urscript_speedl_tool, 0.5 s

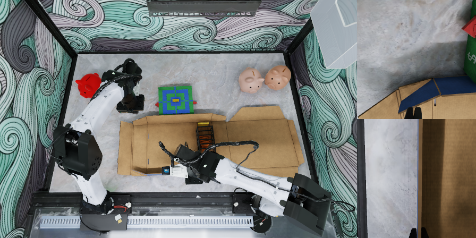R 27 831 82, -28 96 -2, -5 1 100, 3. L -181 786 330, 1 100 0, 100 -1 0, 0. Camera 893, 0 94 35, 100 0 0

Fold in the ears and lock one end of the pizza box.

speedl(in_tool([-0.004, 0.021, -0.001, 0.00, -0.01, 0.01]), a=5) # right
rq_move(255) # right
speedl(in_tool([0.000, 0.000, -0.001, 0.00, 0.00, 0.00]), a=5) # left
rq_move(254) # left
